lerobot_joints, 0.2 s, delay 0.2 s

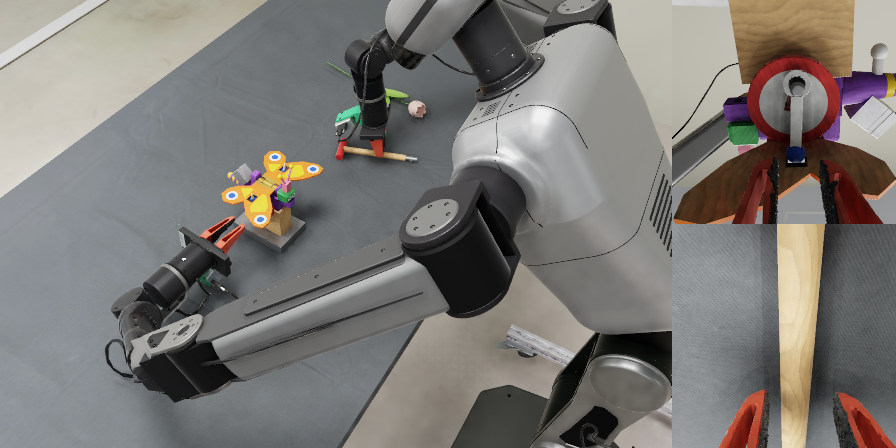R joints 17 130 -70 -16 -86 45, 352 -307 24, -16 -7 -99, 31 -95 2, 29. L joints -6 151 -121 -87 65 -51, 446 102 109, -9 -100 0, 99 -9 9, 18. Camera -115 694 983, 34 -58 -74, -86 -50 0
{"right_j1.pos": 16.6, "right_j2.pos": 130.3, "right_j3.pos": -69.7, "right_j4.pos": -15.9, "right_j5.pos": -86.1, "right_j6.pos": 45.4, "right_grip.pos": 30, "left_j1.pos": -6.3, "left_j2.pos": 151.4, "left_j3.pos": -120.9, "left_j4.pos": -86.8, "left_j5.pos": 65.3, "left_j6.pos": -50.9, "left_grip.pos": 19}

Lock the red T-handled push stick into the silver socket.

{"right_j1.pos": 15.5, "right_j2.pos": 130.7, "right_j3.pos": -70.3, "right_j4.pos": -16.5, "right_j5.pos": -85.5, "right_j6.pos": 45.4, "right_grip.pos": 30, "left_j1.pos": -6.3, "left_j2.pos": 151.4, "left_j3.pos": -120.9, "left_j4.pos": -86.8, "left_j5.pos": 65.3, "left_j6.pos": -50.9, "left_grip.pos": 19}
